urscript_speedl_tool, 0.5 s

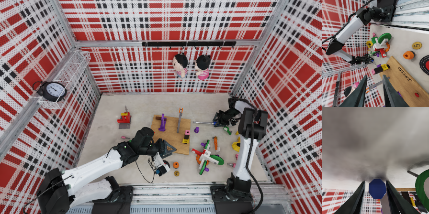R 390 864 568, -46 89 4, -9 0 -100, 47. L 51 677 278, 87 48 10, -47 87 -14, 35. Camera 880, 0 77 64, 100 0 0

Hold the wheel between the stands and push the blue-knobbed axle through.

speedl(in_tool([0.000, -0.001, 0.000, 0.01, 0.00, 0.01]), a=5) # right
rq_move(255) # right
speedl(in_tool([0.000, 0.000, 0.000, 0.00, 0.00, 0.00]), a=5) # left
rq_move(160) # left
